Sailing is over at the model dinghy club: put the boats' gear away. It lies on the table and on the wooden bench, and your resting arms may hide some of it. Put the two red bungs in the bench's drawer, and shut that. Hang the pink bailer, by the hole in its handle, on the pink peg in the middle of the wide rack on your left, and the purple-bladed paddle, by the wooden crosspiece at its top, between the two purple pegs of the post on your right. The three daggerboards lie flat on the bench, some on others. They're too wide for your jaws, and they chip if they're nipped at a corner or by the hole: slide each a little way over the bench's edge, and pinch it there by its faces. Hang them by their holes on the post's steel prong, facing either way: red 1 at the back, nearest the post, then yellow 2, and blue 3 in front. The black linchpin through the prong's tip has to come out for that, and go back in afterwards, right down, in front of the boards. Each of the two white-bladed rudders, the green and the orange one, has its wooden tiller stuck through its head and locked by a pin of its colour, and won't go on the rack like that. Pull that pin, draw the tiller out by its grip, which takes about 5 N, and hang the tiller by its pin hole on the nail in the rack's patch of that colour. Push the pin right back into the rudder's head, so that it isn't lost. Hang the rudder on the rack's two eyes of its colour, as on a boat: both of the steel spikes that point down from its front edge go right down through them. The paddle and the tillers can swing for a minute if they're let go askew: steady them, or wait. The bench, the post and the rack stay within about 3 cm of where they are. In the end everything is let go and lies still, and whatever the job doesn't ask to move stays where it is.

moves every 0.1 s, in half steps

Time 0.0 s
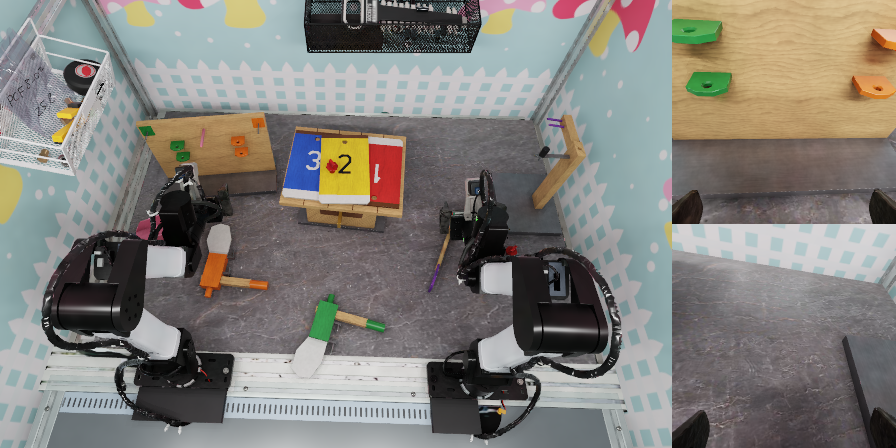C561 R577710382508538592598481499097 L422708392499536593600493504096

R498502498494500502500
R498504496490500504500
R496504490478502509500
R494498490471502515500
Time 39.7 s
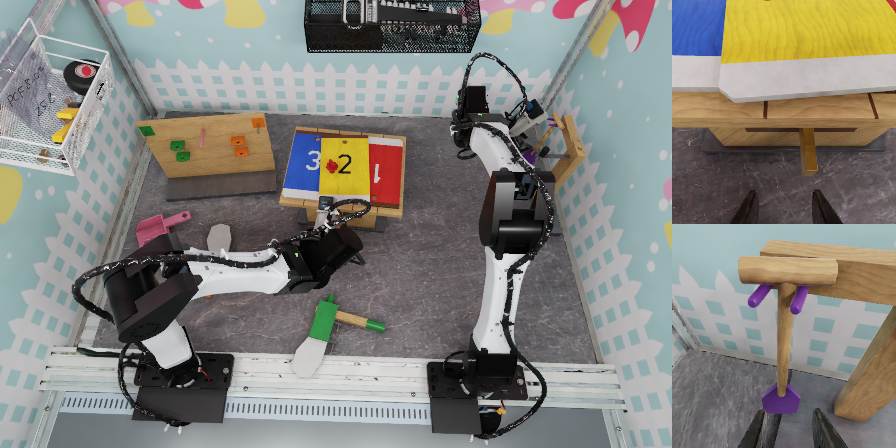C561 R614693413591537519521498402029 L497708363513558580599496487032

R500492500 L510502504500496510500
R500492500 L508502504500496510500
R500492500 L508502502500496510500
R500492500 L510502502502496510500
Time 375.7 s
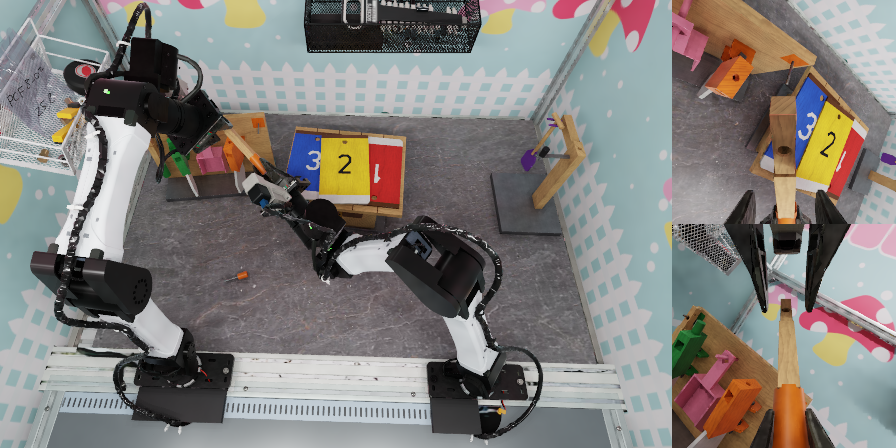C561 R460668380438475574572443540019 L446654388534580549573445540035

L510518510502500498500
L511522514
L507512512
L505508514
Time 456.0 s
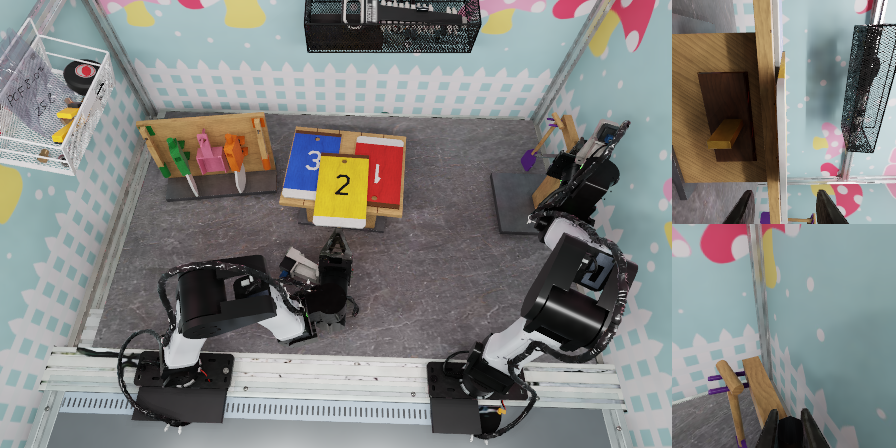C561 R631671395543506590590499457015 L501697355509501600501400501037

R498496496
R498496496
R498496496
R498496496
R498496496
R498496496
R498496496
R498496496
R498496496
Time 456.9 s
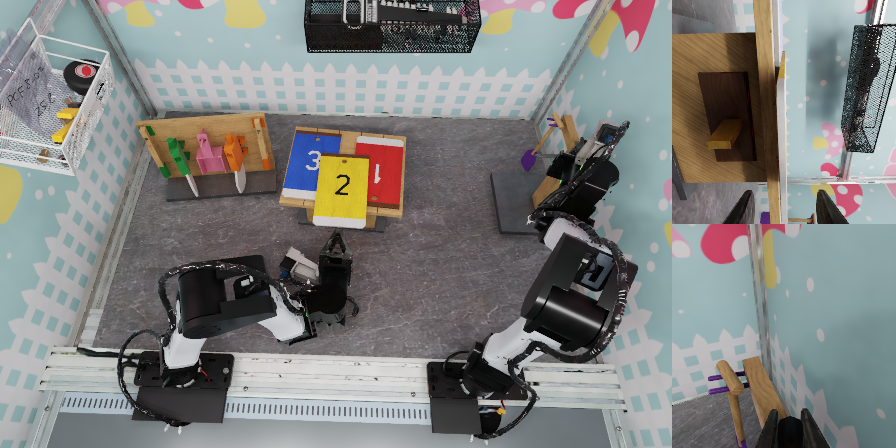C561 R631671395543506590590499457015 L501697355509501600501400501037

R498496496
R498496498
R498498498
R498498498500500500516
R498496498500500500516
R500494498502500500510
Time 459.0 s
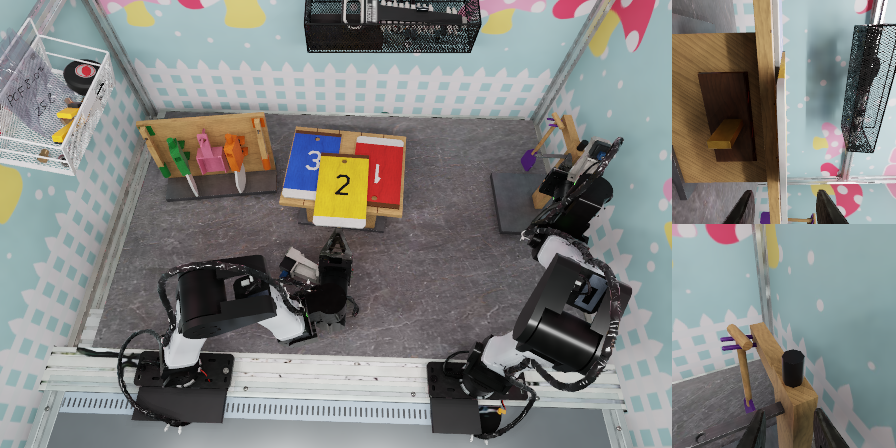C561 R626675387542511590591500458030 L501697355509501600501400501037

R504464492510502494500
R506464496510502494500
R506464500510502494500
R506462500512502493500
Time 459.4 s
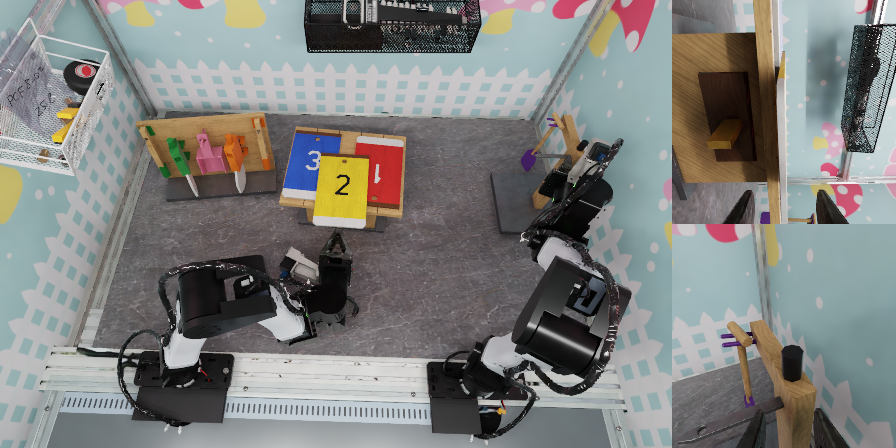C561 R625675386542512590591500458030 L501697355509501600501400501037

R506462500512502493500
R506460500512502493500
R506460500512502493500
R506460500512502493500
R506460500512502493500
R506460500512502493500
R504460502512500493500
R504464502510500494500
R504470504510500494500
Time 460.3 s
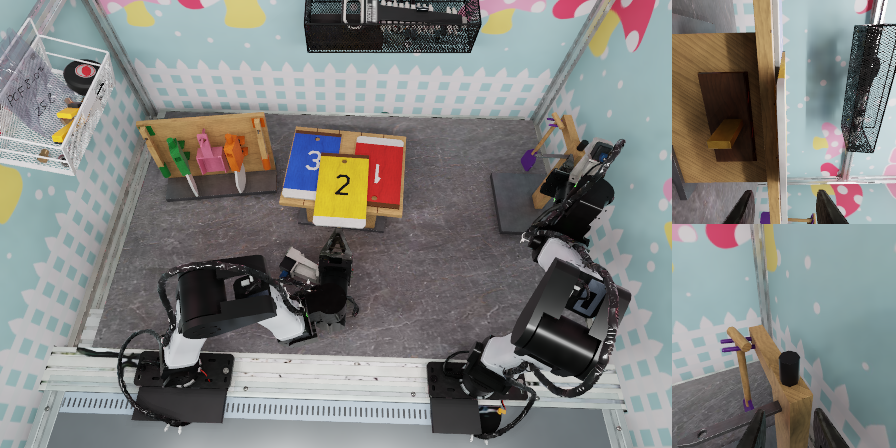C561 R626674386543510590590500457030 L501697355509501600501400501037

R504474504508500496500
R502474504508500496500
R502478504506500496500
R502478504506500496500
R502478504506500496500
R502478504506500496500
R502478504506500496500
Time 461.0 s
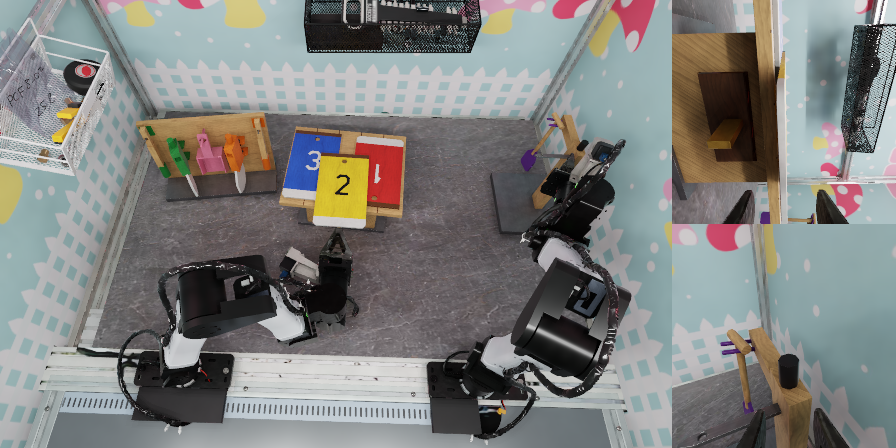C561 R626673386543509590590500457030 L501697355509501600501400501037

R502478504506500496500
R502480504506500496500
R502484504
R500492502
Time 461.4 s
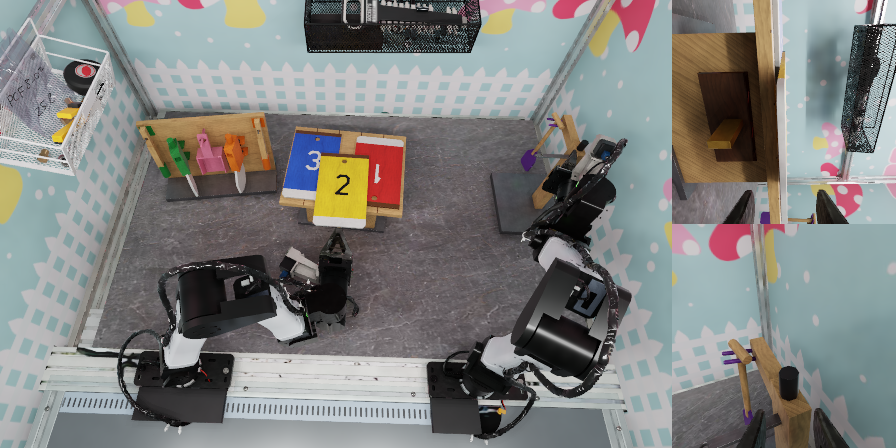C561 R626671386543506590590499457030 L501697355509501600501400501037

hold
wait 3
L500500506
L501500512
L501500524
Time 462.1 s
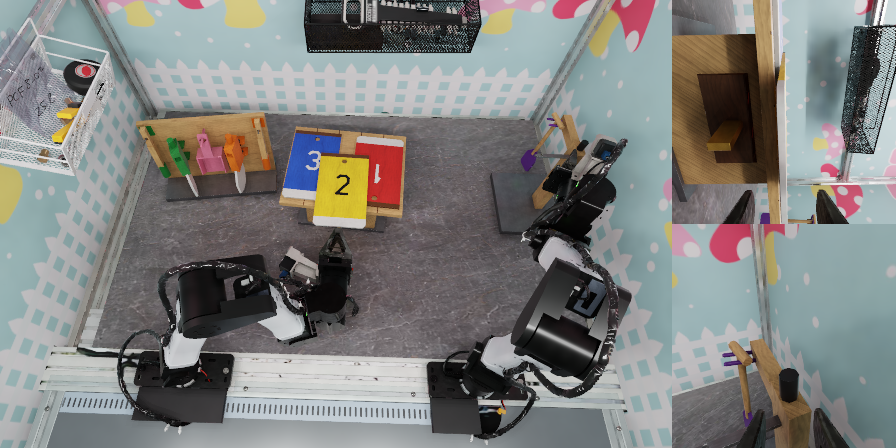C561 R626671386543506590590499457030 L501697355508501600501400501037

L502500534
L505500526
L509502524
L511504522
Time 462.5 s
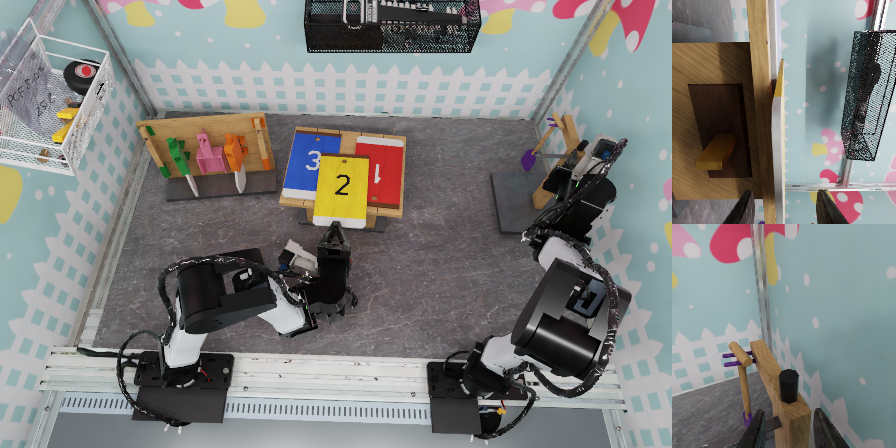C561 R626670386543505590590499457030 L500697360507501600501400501037

L511504524
L509504520
L509504518
L511504518
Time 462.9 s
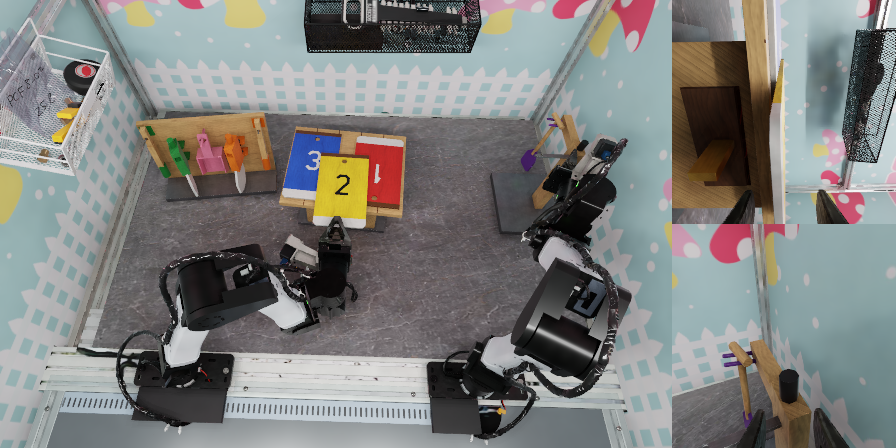C561 R626670386543505590590499457030 L501697362507501600501400501037

L509504520
L509504518
L509504516
L508502510
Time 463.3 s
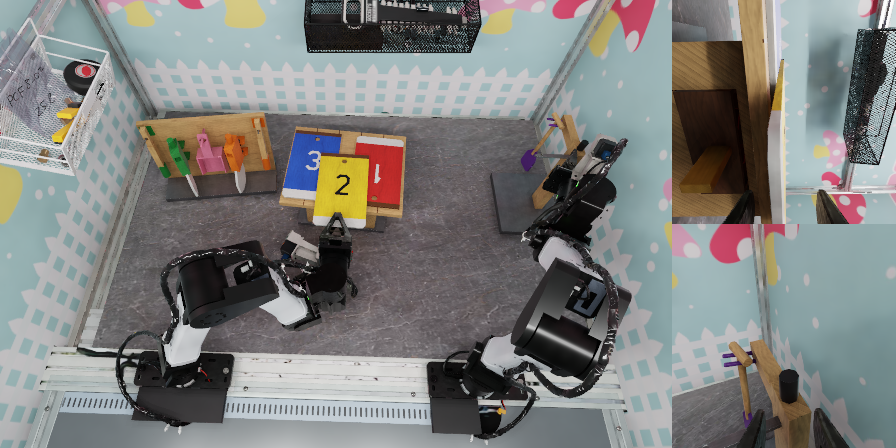C561 R626670386543505590590499457030 L501697365507501600501400501037

L506502508
L506502504
L504502504
L504502504
L504502504
L504502504
L504502504
L504502504
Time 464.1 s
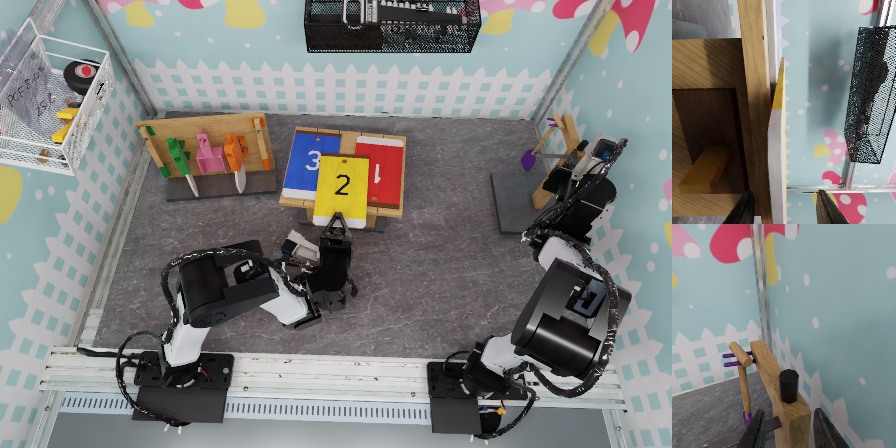C561 R626670386543505590590499457030 L501697365508501600501400501037

L504502504
L504502502
hold
hold
hold
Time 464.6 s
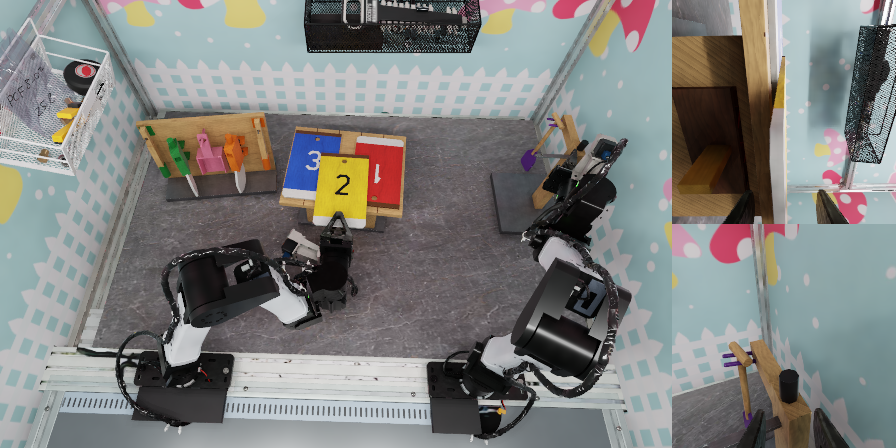C561 R626670386543505590590499457030 L502697365509501600501400501037

L502500500500500500463
L500500500500500500463
L500500500500500500483
hold
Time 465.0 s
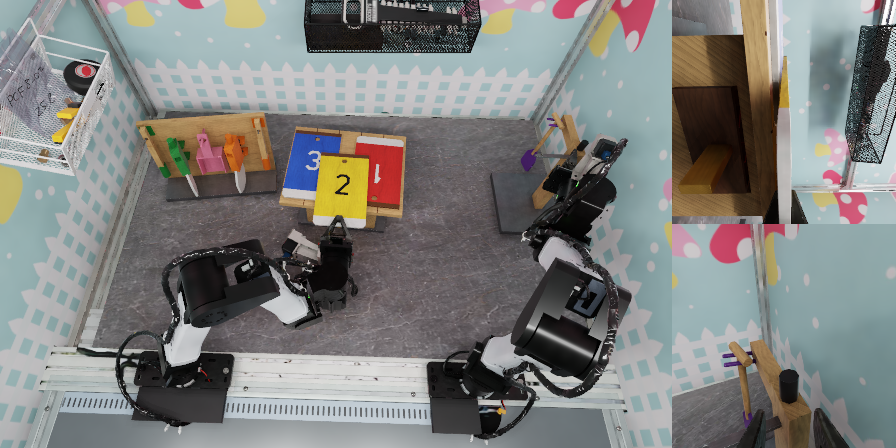C561 R626670386543505590590499457030 L502697365509501600501400501004

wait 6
R486504501498498504500 L500494500
R470508501496496506500 L500490500
R444514501492494510500 L500480500
R420516500491492512500 L498472500
R418518494491492514500 L498466498
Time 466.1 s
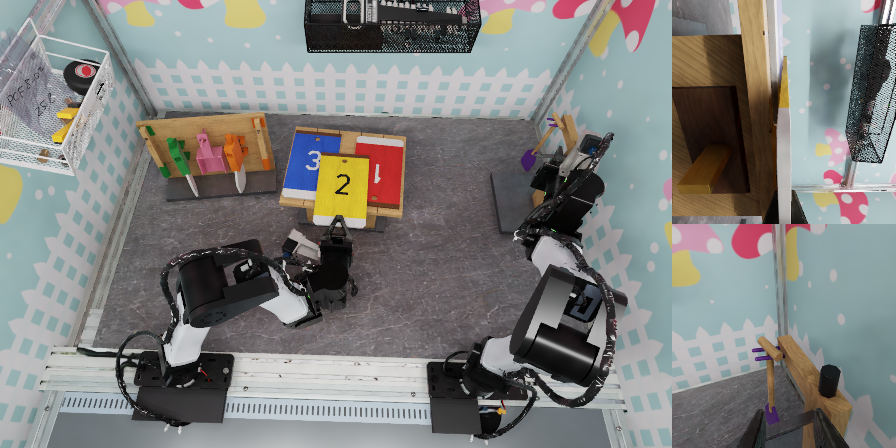C561 R617670388537508593593501463030 L502697365509502600502400502004

R421530488489496517500 L492462498
R423544487483498517500 L484460499
R417548488481496519500 L478460499
R441540487485500515500 L478468499502502496496
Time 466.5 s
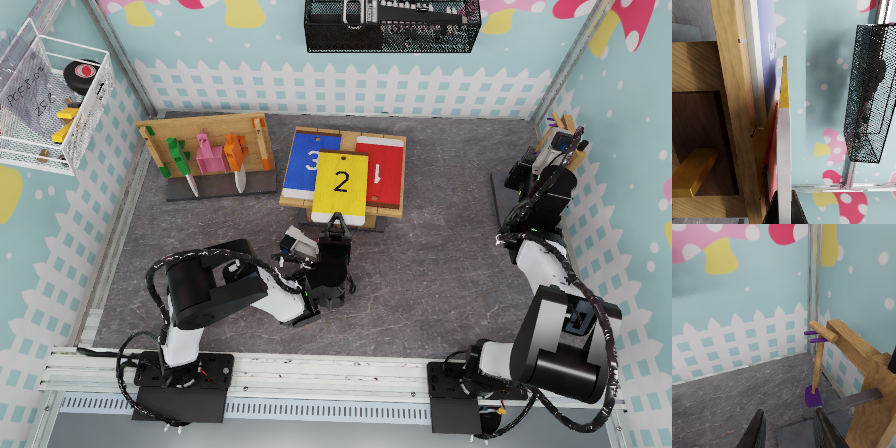C561 R603672389530514594595504469030 L500694365509502600503400502004

R445540486485500513500 L468476499
R441542489483500513500 L462480500
R422544492479496515500 L454480498
R441534489483498513500 L466474500502502494496
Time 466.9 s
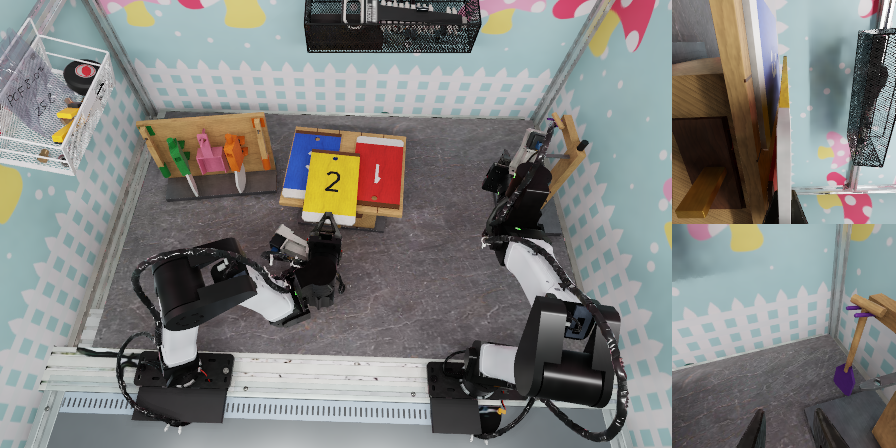C561 R591676390524523594596507473030 L495694366509504600505400503004

R446528490482500511491 L466472498504504492496
R444520497484500509491 L462472498504504490496
R426514503482496511495 L452478498504504492496
R444510503486498509500 L464474500506502490496
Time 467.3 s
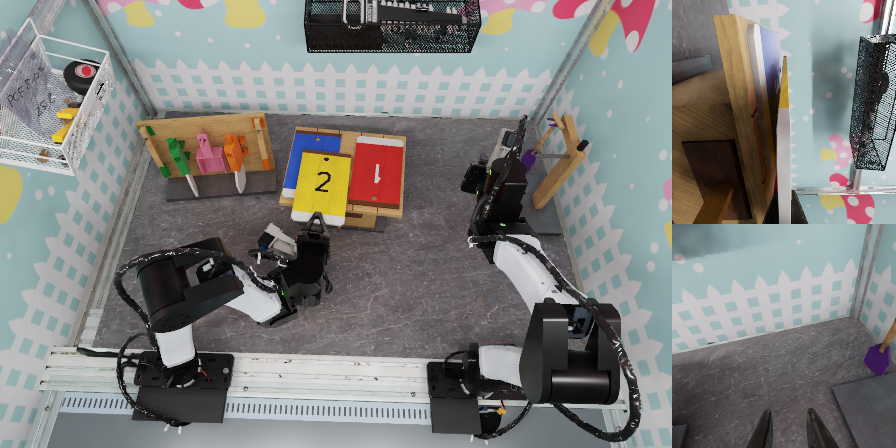C561 R579678391518530594597508478022 L489695366510505599507400504004

R448520502484500509494 L466470500505502488496
R444532503480500507494 L466470498505504488496
R424536505476496507500 L454470498505504488496
R444526503480498505500 L462470498507502488496
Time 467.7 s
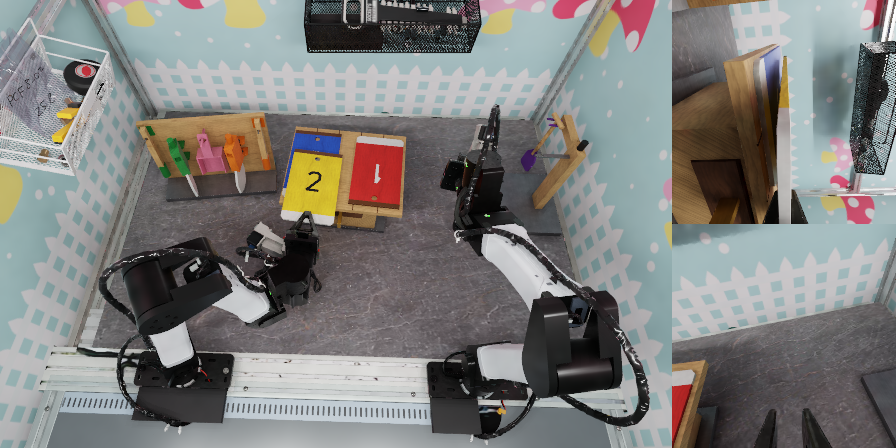C561 R567680393513538592598510483016 L484695366511505599507400505004

R448524502482498505494 L466470498507502488496
R446528502480498503494 L466472498507504488496
R428530505478496503500 L456470498507504488496
R442528501480498503500 L464468498507502488496
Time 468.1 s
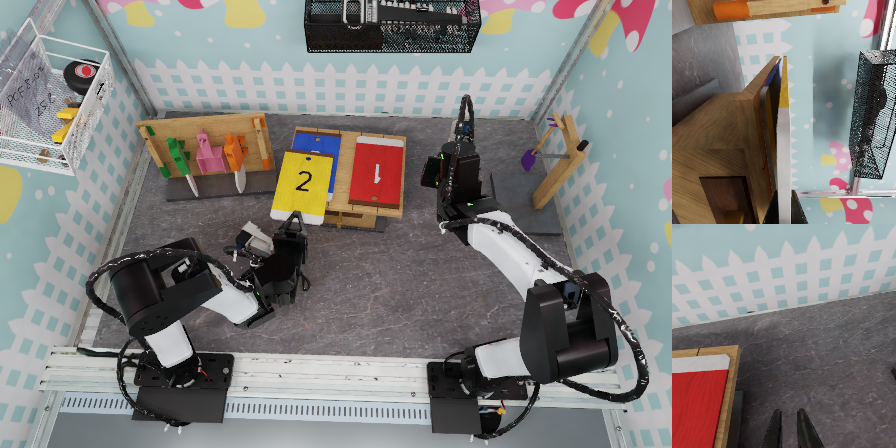C561 R556682395507545589599510487011 L478695367512505599507400505004

R446526500480500501500 L472472495507502488496
R446528500480500499500 L476474495507504488496
R428530505478496499500 L470480497508504490496
R446528500482498499500 L474476497507502488496
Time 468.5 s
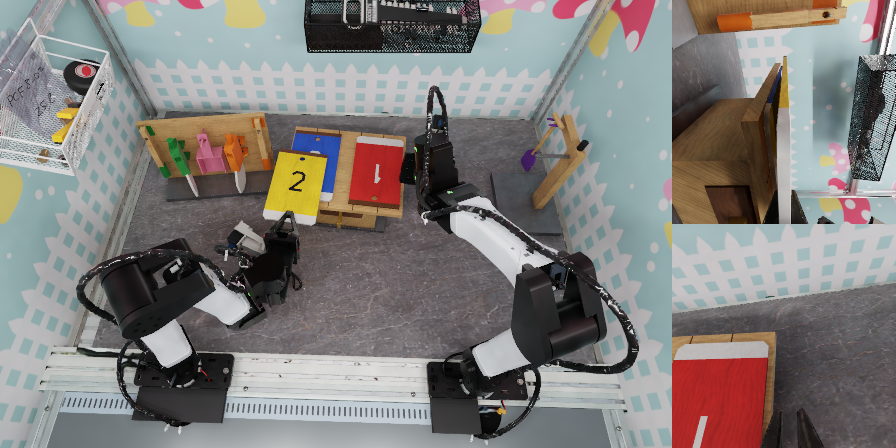C561 R544684397502551586599510492011 L474695367513505599506400505004

R450528498482500497490 L482478497508502490496
R446528498482500495490 L488482495508502490496
R428528503480496495500 L488486495508500490496
R446526500482498495500 L490486496506500490496
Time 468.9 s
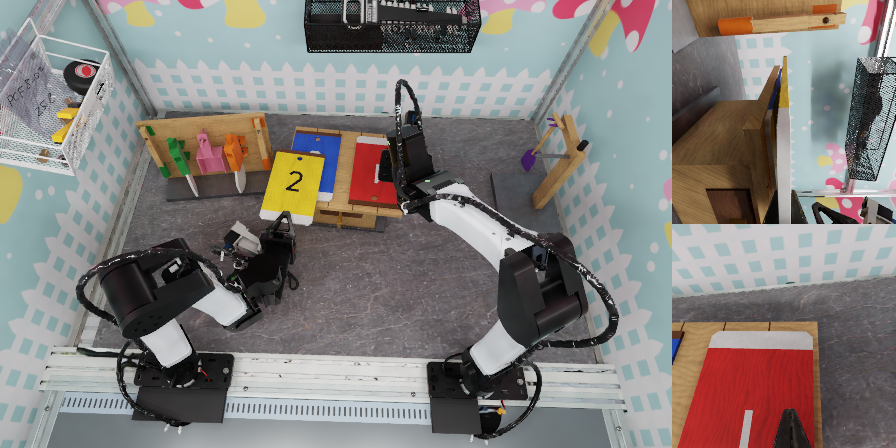C561 R532686399499557582600508496000 L473695367514504599505400504004

R450530498482498493500 L492488496506500492496
R448530498482500491500 L492488496506500492496
R432530501480496491500 L494490496506500492496
R448528498482498493500 L494490496506498494496
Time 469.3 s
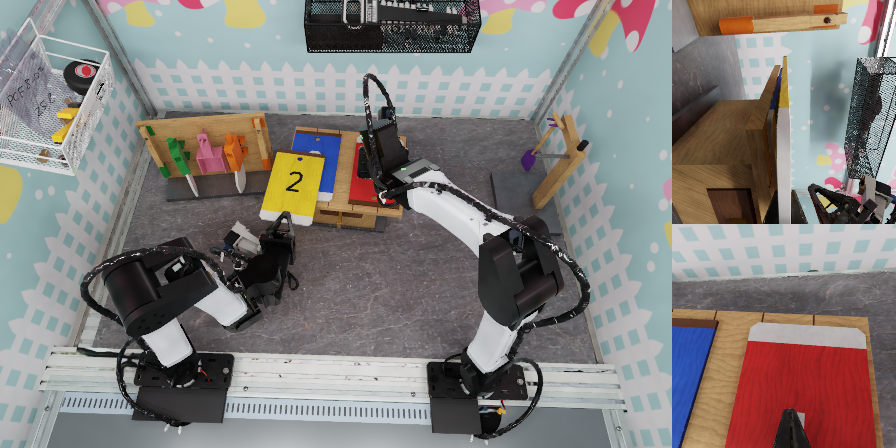C561 R521688401496562578600506500000 L473696367515504599504400504004

R462530496484500491500 L494488496504498494496
R470528493484500491500 L492486496504498494496
R466526496486500491500 L492486496504498494496
R468526493488500491500 L492486496504498494496
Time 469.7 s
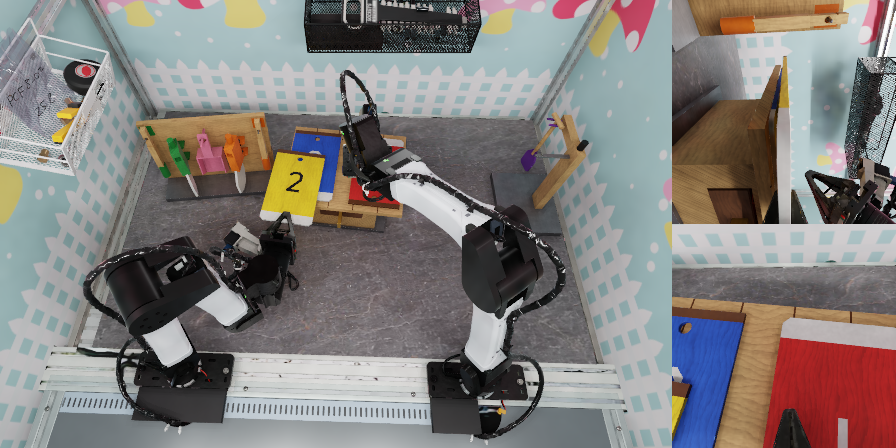C561 R513690402495566575600504503000 L473696367515504599504400503004

R478524491488502491500 L492486496504498494496
R488522493490502490500 L492486496504498494496
R498518492492504492500 L492486496504498494496
R500518492494504492500 L494486496504498494496
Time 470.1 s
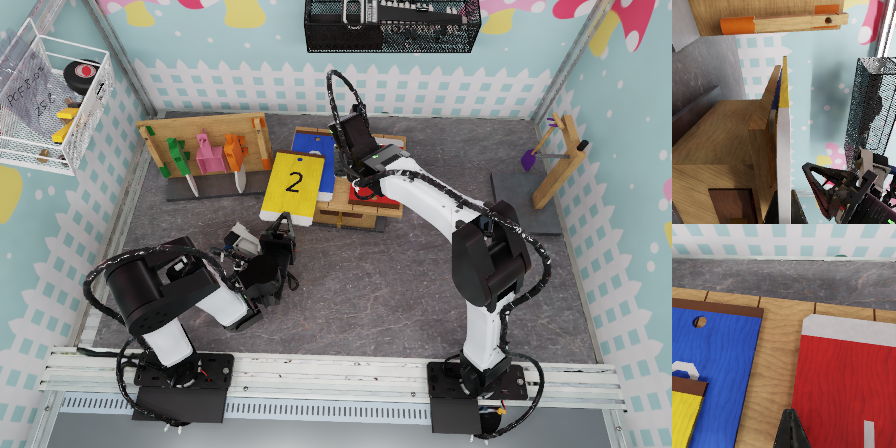C561 R510691402495569572600503504000 L473696367515504599504400503004

R498518492494504492500 L494486498504500494496
R492518494494502492500 L498486498504500494496
R490518494494502492500 L498488500504500494496
R492518494494502494500 L498488500504500496496
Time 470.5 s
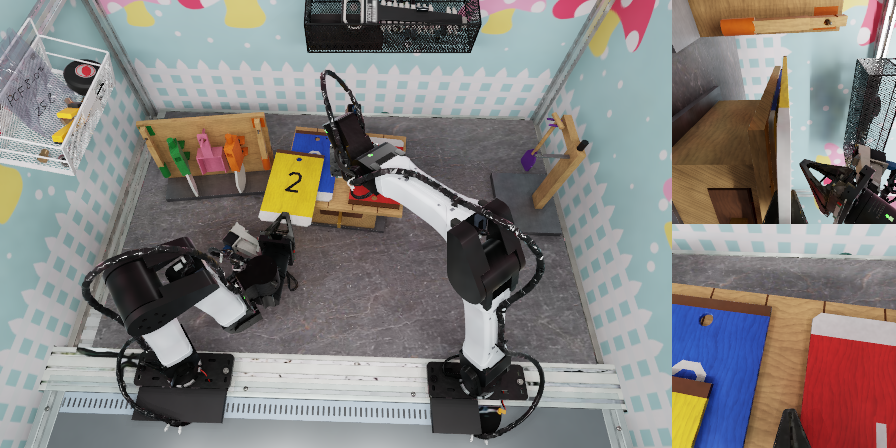C561 R507692403495570572600502505000 L472696366515504599503400503004

R498516494494504494500 L498488500504500496496
R504514492494504494500 L498490500
R506514492496504494500 L498490500
R506514492496504494500 L498490500
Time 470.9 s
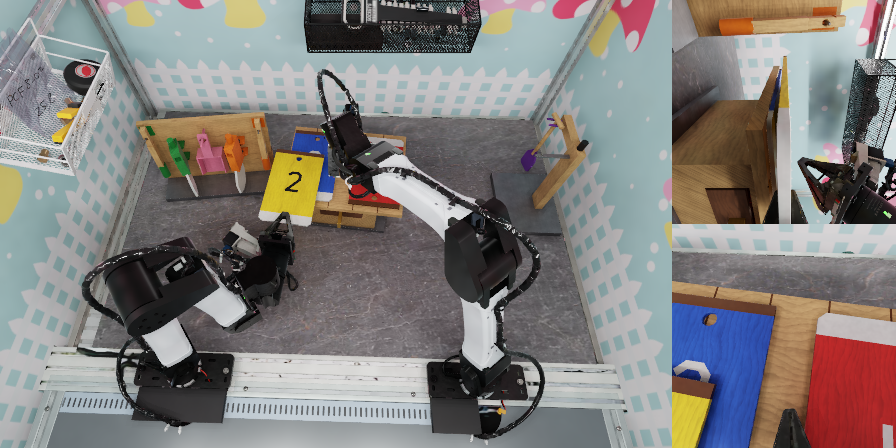C561 R506692403495570571600501506000 L472695366515503599503400503004

R508514492496504494500 L498490500
R508514492496504494500 L498490500
R508514492496504494500 L498490500
R506514494496504494500 L498490500
R506514494496504494500 L498490500
R506512494498504496500 L498490500
R506510494 L498492500
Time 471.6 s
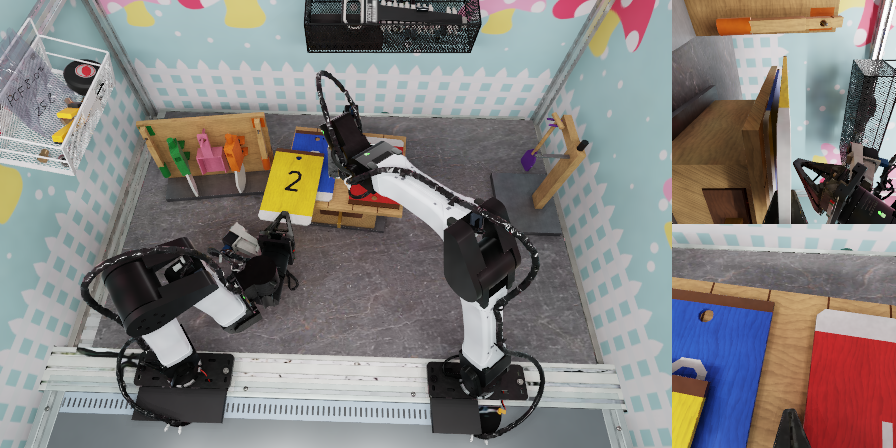C561 R507693403496571570600500505000 L472695366515502599502400502004

R504508496 L498496500
R504508496
R504508496
R504508496
R504508496
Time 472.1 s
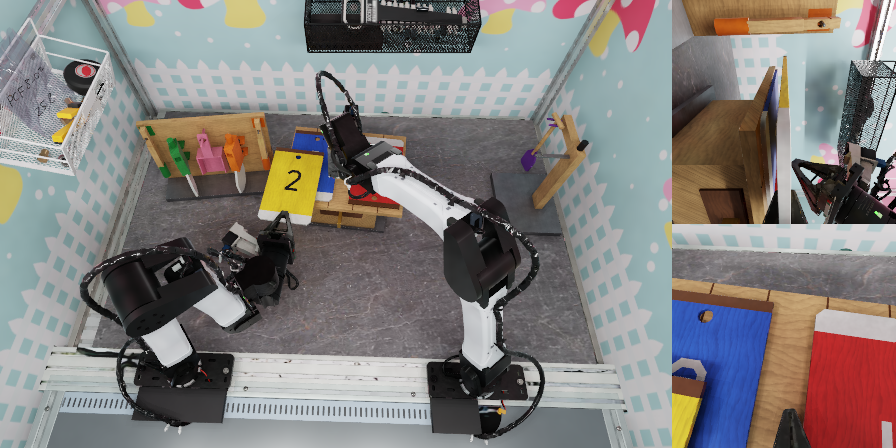C561 R507692402497571571600500505000 L472694366515502599501400502004

R504508496
R504508496
R504508496
R504508496
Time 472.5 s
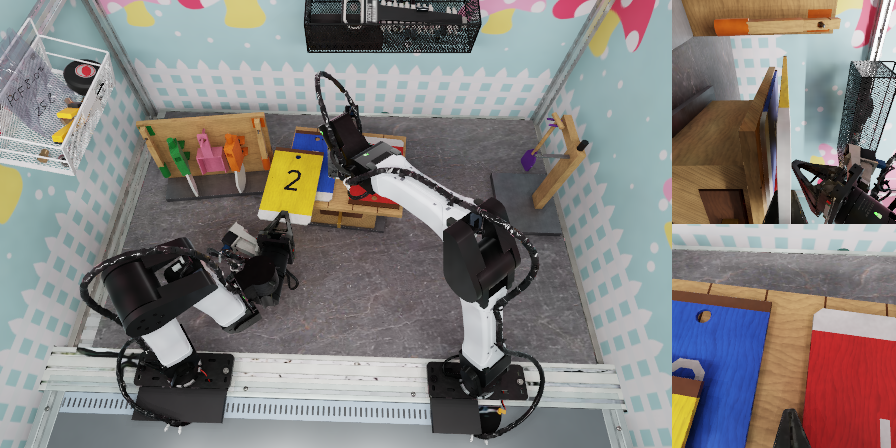C561 R507693402498571571600500504000 L472694366515502599501400502004

R502508496
R502508498
R502508498
R502508498
R502508498
R502510498
R502514498
R500522498
R498528498
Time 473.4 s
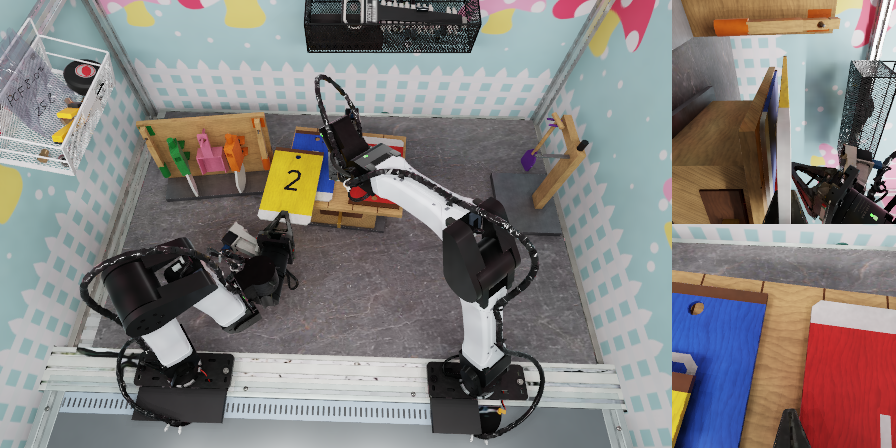C561 R508695401499572570600498504000 L472694366515502599502400502004

R498530500500498500500
R496526502
R494518504
R494508504
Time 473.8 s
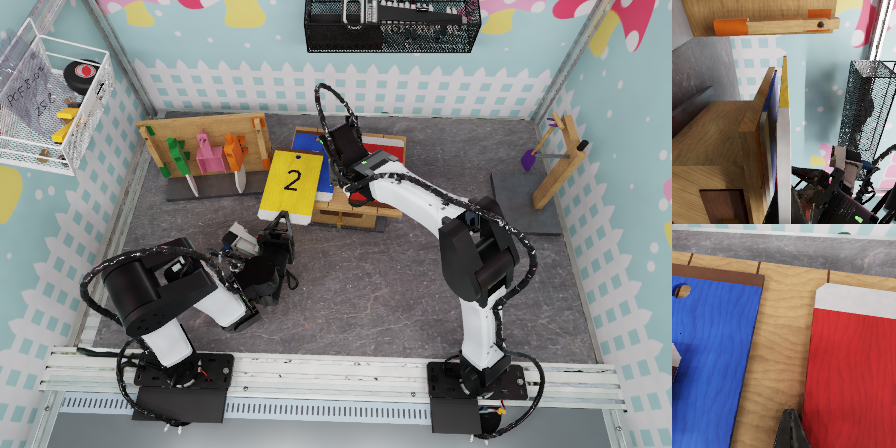C561 R508699401499572569600498504000 L472694366515502599502400502004

R496510502500498502500
R498516500498498500500
R500520498496498498500
R500522496
R500524496494498498500
R500524496494498498500
R500524494494498498500
R500524496494498498500
R500524496494498498500
R500524496494498498500
R500524496494498498500
R500524496494498498500
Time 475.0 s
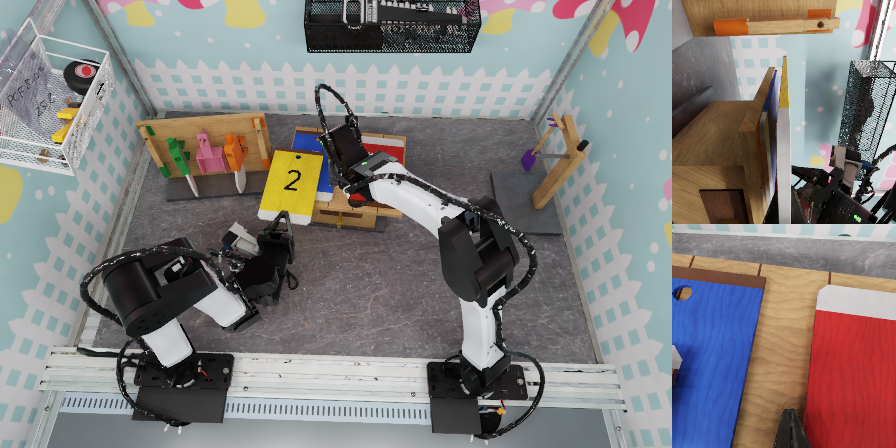C561 R507699401499572570600498504000 L472694366515502599502400502004

R500524494494498498500
R502524494494498498500
R506524492492498496500
R508524492492498496500
R518526491492500494500
R526528493492502492500
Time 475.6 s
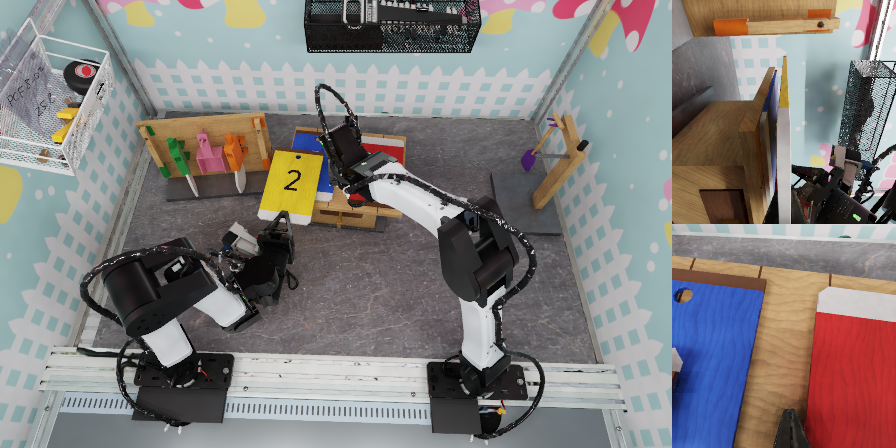C561 R507699401499571570600499503000 L472694366515502599502400502004

R536530490490502490500
R543530486490502490500
R553532484488502491500
R561530483487504489500
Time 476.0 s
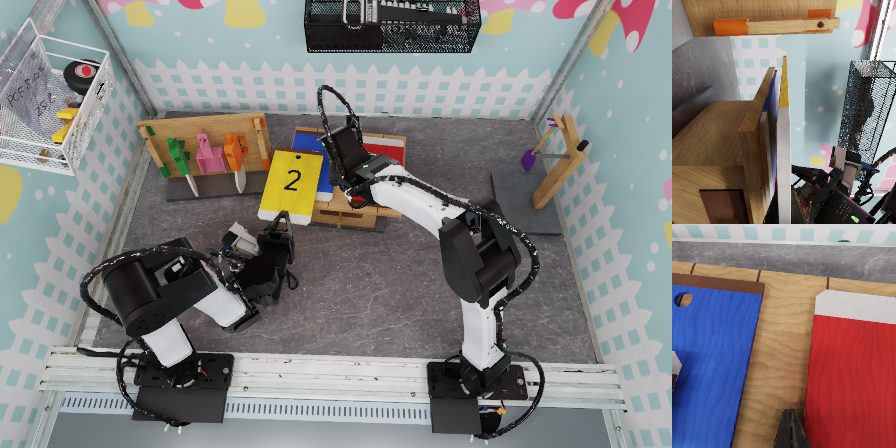C561 R508699402498569572600500503000 L472694366515502599502400502004

R569530481485504489500
R573530479483502489500
R571530475483502487500
R567530475483502487500
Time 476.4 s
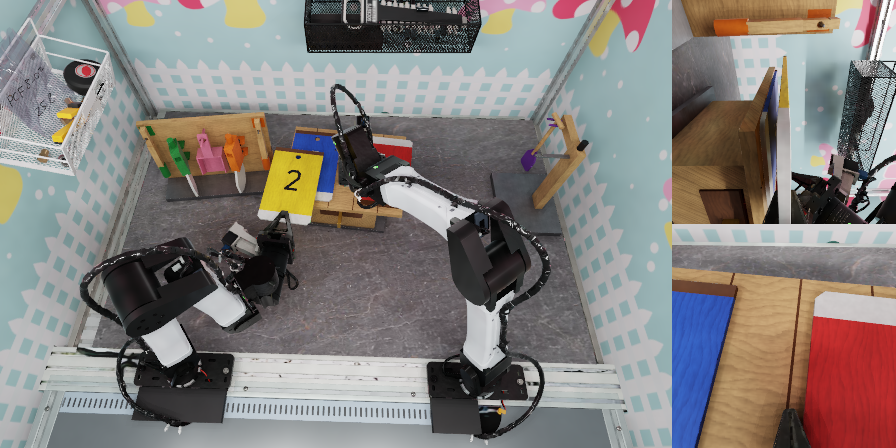C561 R513699402498569572600500502000 L472694366515502599502400502004

R555530473483500487500
R549530474483500487500
R545530474483500487500
R543530476483502489500
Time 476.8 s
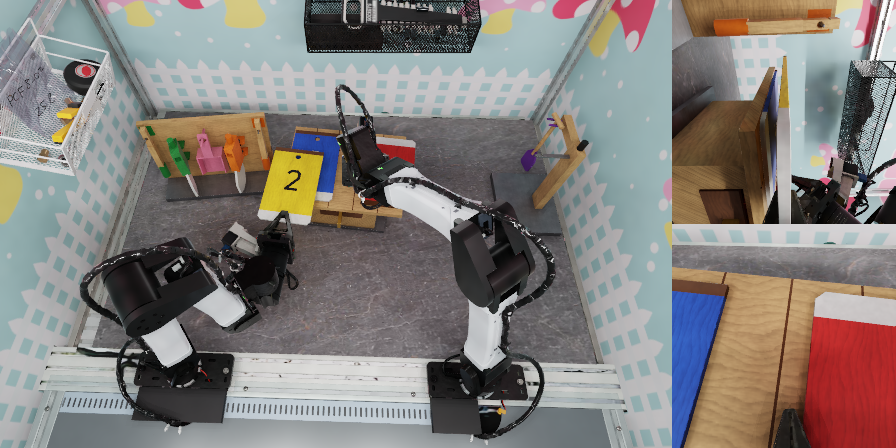C561 R515699402498569573600500502000 L472694366515502599502400502004

R541530476481502489500
R541530476481502489500
R537526476483502489500
R533522478486500491500
R525514481488498493500
R517506483490496496500
R513504485492496498500
R511500485492496498500
R511502485492496498500
R511502485492496498500
R513502485492496498500
R513502485492496498500
R513502485492496498500
R513502485492496498500
R513502485492496498500
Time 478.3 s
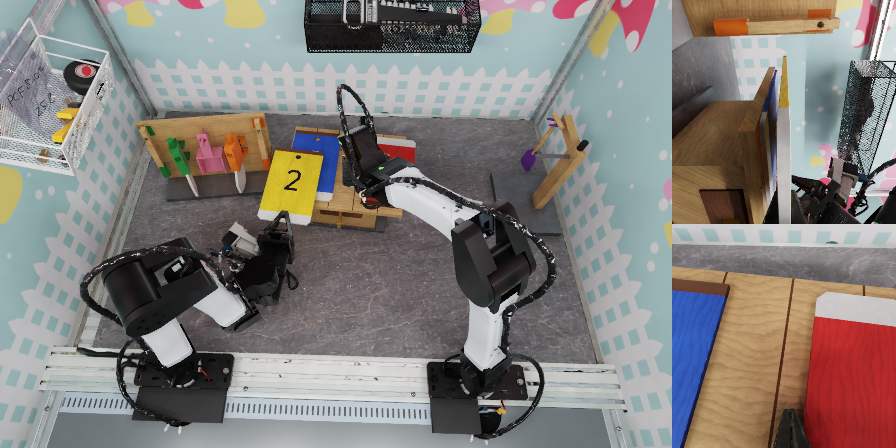C561 R515699402497569572600501503000 L472694366515502599502400502004

R511502485492498496500
R509500488494498496500
R508500492
R508500494
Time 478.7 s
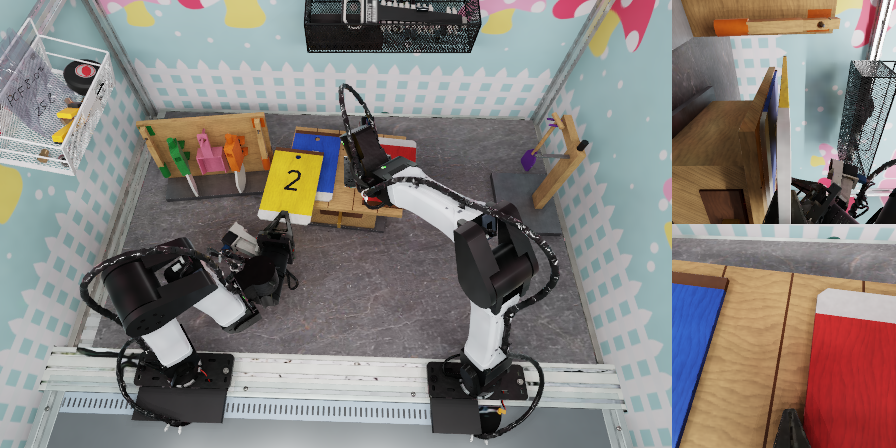C561 R515699401496570571600501505000 L472694366515502599502400502004

R508500494
R508500494
R508504494
R510510492496502496500
R516516489494502494500
R519524487492502492500
R525526485490504490500
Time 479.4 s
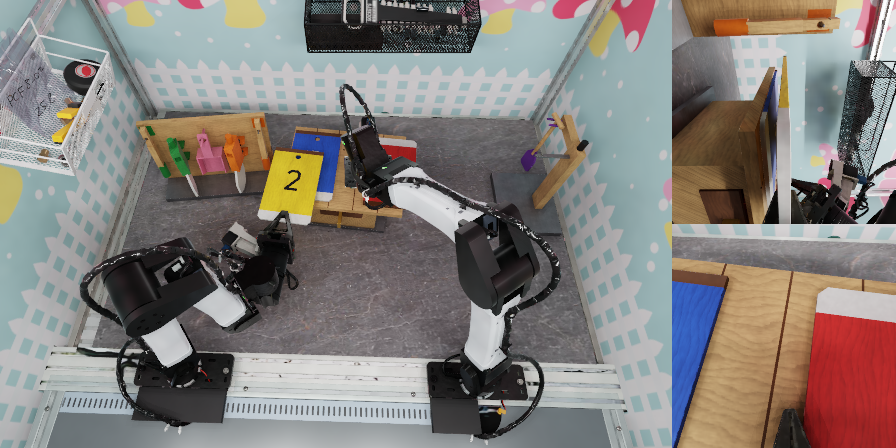C561 R515699401496570571600501505000 L472694366515502599502400502004

R533530484489506488500
R537530486487506487500
R543532486487508485500
R541532486487508485500
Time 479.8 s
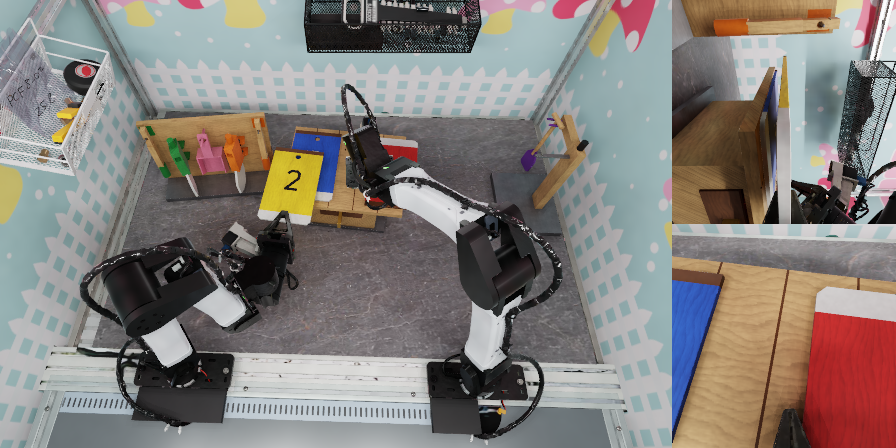C561 R516699400496571571600501505000 L472694366515502599502400502004

R539532486487508485500
R537532486489508486500
R537532486489508486500
R535532486489508486500
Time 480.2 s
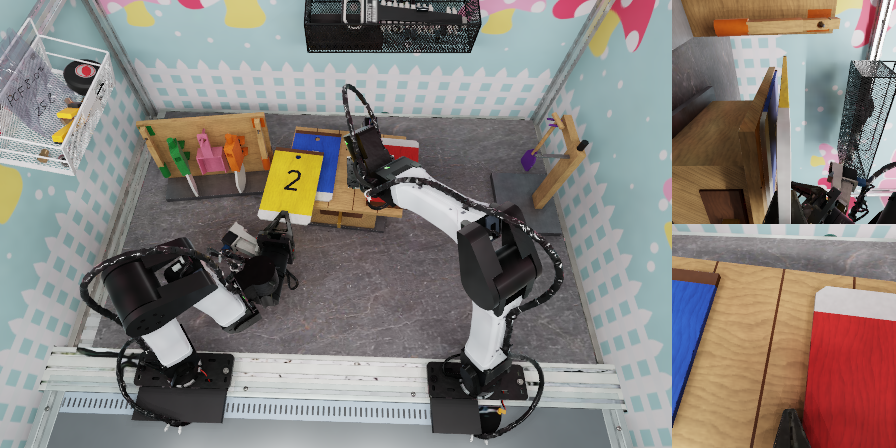C561 R517699400496571570600500505000 L472694366515502599502400502004

R533532486489508486500
R530530489489506486500
R528528491489506488500
R522522493492504490500
R514516495494504492500
R508512496496502494500
R500506498498502496500
R498504500
R498502500500502498500
hold
hold
R498504500
R498504500
hold
hold
hold
R502502502
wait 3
R502502504
R500502504
R500502504
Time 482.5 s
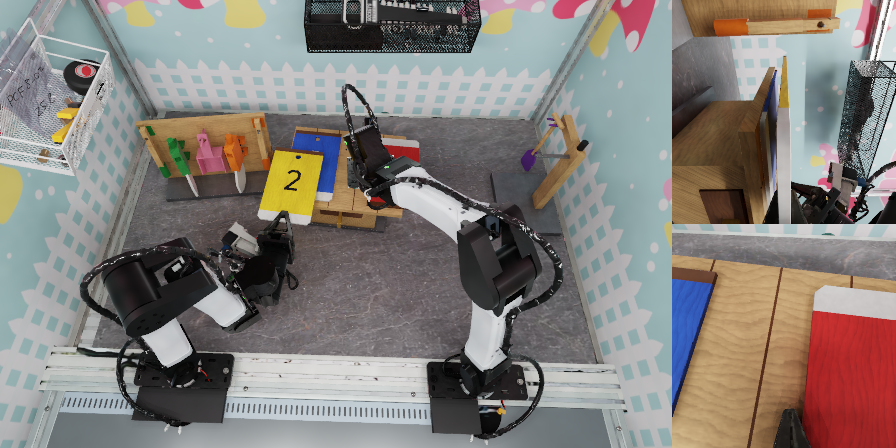C561 R517699400498571570600499504000 L472694366515502599502400502004

R500504502
R500504502
R500504502
R500504502
R500504502
R500504502
R500504502
R496500502
